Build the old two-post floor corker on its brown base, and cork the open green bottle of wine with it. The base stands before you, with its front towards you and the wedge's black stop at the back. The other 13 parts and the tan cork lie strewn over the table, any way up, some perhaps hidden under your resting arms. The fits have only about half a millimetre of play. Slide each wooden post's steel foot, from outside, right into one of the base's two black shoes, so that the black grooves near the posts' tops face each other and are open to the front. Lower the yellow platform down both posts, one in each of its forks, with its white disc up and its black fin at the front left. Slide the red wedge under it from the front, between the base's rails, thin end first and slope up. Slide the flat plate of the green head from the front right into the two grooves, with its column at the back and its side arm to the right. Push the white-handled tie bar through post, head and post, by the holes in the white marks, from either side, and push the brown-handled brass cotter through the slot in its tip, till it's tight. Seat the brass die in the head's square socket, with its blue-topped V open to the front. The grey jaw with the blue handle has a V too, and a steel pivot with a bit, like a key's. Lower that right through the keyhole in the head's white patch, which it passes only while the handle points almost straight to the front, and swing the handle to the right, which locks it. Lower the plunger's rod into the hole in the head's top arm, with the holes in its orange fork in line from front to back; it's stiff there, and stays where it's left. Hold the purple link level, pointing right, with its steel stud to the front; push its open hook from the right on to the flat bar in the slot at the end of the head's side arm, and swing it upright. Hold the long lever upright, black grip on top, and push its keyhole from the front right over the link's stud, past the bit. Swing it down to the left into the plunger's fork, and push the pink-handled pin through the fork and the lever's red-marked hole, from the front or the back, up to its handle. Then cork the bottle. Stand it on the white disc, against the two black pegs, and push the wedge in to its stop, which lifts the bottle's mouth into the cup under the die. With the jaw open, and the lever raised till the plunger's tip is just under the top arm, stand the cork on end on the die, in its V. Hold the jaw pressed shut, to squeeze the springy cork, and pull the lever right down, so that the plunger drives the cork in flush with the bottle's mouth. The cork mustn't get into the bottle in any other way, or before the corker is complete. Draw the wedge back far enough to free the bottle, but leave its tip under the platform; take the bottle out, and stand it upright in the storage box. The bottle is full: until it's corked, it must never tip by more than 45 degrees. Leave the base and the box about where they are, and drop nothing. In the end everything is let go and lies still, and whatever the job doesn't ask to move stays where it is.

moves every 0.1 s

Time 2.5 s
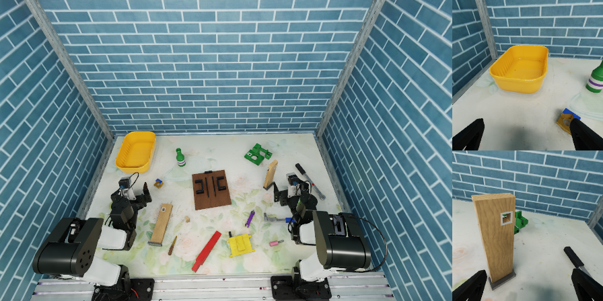C550 R560701375486519597598485517092 L404702371481519596598502519092

R500490500498500500500 L500491500498500500500
R500481500497500500500 L500482500497500500500
R501474500495504502500 L507473500497507500500
R502476500491508504500 L514473501496514500500
R502491496485513506460 L520486496492521501500
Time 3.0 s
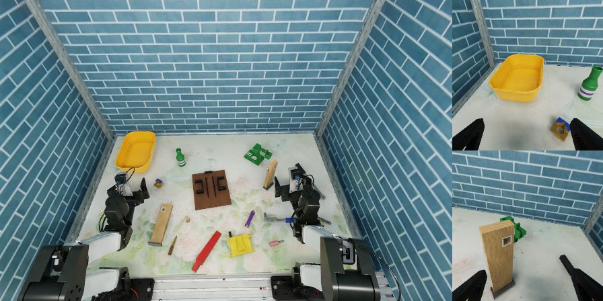C550 R559691375488519598598486514083 L405692371487518597599501513092

R502502493480518508460 L524496493489525501500
R501507491480521509463 L527498489490528501500
R501506490481522510484 L529495487492529501500
R501503489483523510491 L530492485494530501500
R501500489484524509500 L531489485495530501500
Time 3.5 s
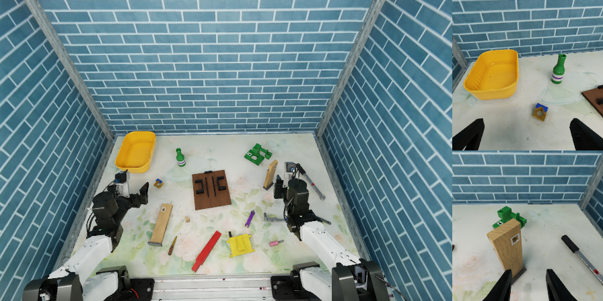C550 R554690373502538592600497499038 L412690366514527595599501485092

R500497489486524508500 L530486484496530501500
R500496489488524508500 L530484483497530501500
R500498489488525507500 L528481481498529501500
R499500490488525506500 L527478480499528501500
R497500492489526505500 L525475479501528500500
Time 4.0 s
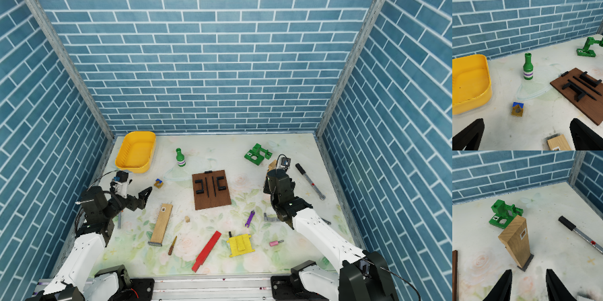C550 R548687371517553583597505477038 L419684361542531585590501455092

R497500493491526504500 L523473478501527498500
R497502496492526503500 L522471477502527497500
R496502499493526502500 L522468475503527496500
R496503503495525501500 L518477480503521496500
R495503505496524499500 L514487485501514497500
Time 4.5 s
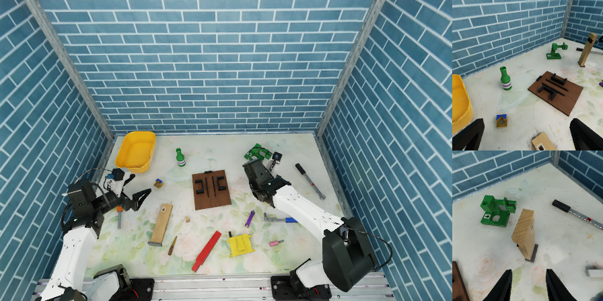C550 R541689374534563570588505453038 L424674356563527573575500434092

R496506506497523498500 L510496490500509497500
R498506506498522497500 L506496494500505498500
R502503502500518497500 L504494497501504499500
R507503500501514496500 L503494497501503499500
R510502499502510495500 L502494498
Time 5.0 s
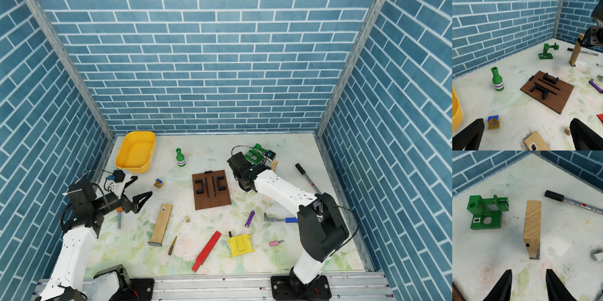C550 R538694378546566560577503437038 L426674354567527569572498430092

R510503502502508494500 L501495499
R509502503502506494500 L500496500
R508501505502506494500 L499498501
R508499505503506495500
R508499506503505495500
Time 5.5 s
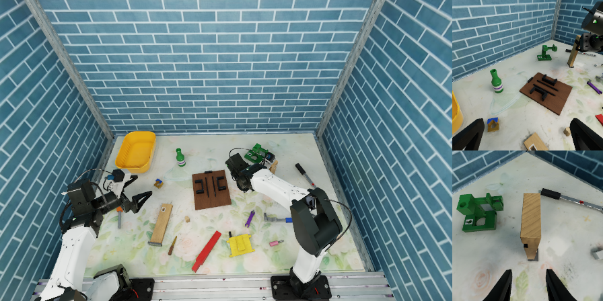C550 R538697378550565557575501433038 L426673354568526568571498430092

R508498505503505495500
R507496504503504495500
R507495503503504495500
R507493503503503496500
R507492503503503496500
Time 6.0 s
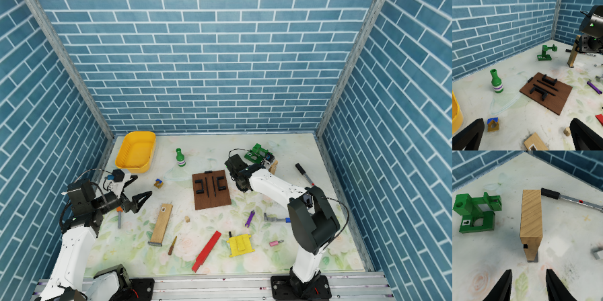C550 R539699379551564557574501432038 L426673354568526568571498430092

R506492503503503496500
R506493502502503496500
R506494502502502496500
R505497500500502497500
R504499499
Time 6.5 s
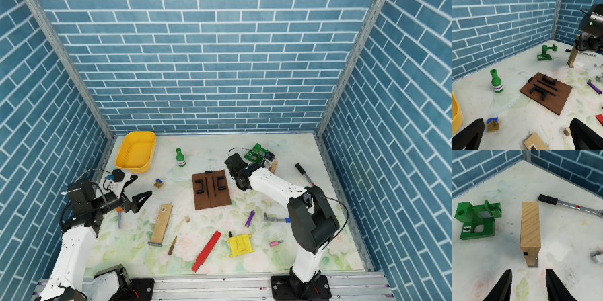C550 R540697380554561557572501431038 L426673354568526568571498430092

R502500499
hold
hold
hold
hold
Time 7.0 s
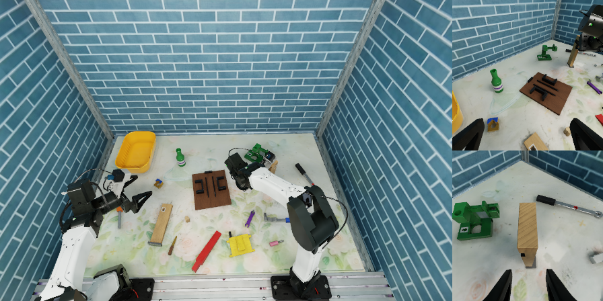C550 R540697380555561557572499430038 L426673354568526568571498430092

hold
R502504507
R505507512502500501500
R506509515
R505510513
R504511508
R504512505
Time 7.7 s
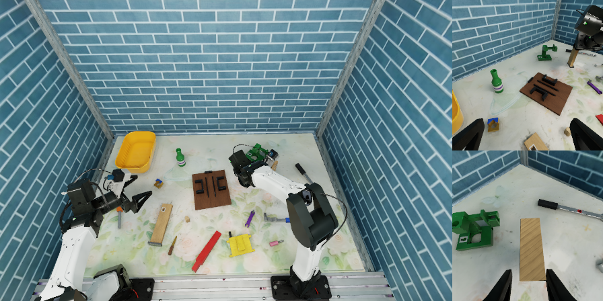C550 R544698384556560557570502429038 L426673354568526568571499430092

R504513504498498499500
R502511503498498500500
R501512502497498500500
R502512501497498500500
R503513500497498500500
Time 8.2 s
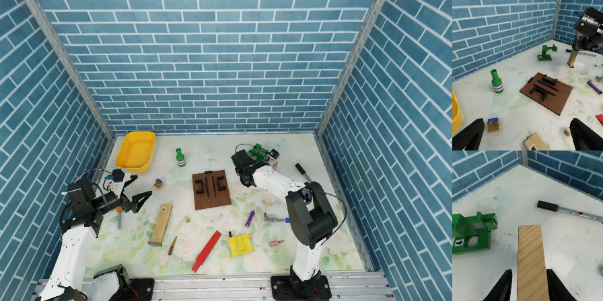C550 R546699386557559557570501428038 L426673354568526568571499430092

R502512499497498500500
R500511499497498501500
R498509499498498501500
R497509498498498501500
R497509498498498501500
R497509498498498501500
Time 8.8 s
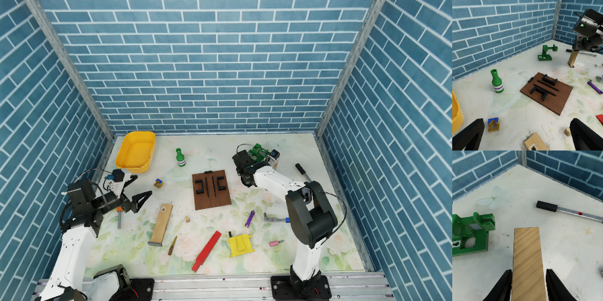C550 R546701386558559556570501428038 L426673354568526568571499430092

R497508498498498501500
R497505499
R497503500
R498501500
hold
